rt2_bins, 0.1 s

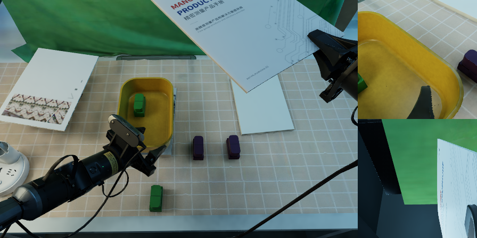R 328 -214 432, 85 53 2, -1 5 -100, 4. L 289 80 143, 64 -57 -51, -67 -74 -2, 67. Camera -4 5 732, 52 1 -86, 1 -100 -1

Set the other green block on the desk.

0 128 128 128 128 128 128 255 138 130 128 132 134 139 101
